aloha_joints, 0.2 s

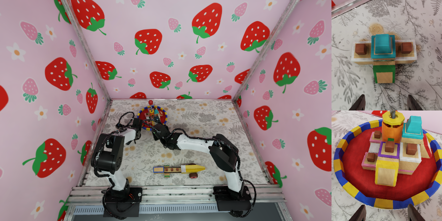R joints 58 119 83 -2 30 18, 365 123 130, 78 32 -54, 40 -91 5, 49. L joints -9 100 50 -23 -39 -61, 346 350 48, 34 57 -75, 85 -53 -2, 50. Camera -114 86 904, 63 -2 -78, -2 -100 2
[-0.158, 1.747, 0.879, -0.394, -0.675, -1.066, 0.54, 1.005, 2.078, 1.453, -0.042, 0.518, 0.317, 0.53]

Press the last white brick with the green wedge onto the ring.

[-0.150, 1.765, 0.866, -0.337, -0.724, -1.069, 0.55, 1.005, 2.078, 1.453, -0.042, 0.518, 0.317, 0.54]
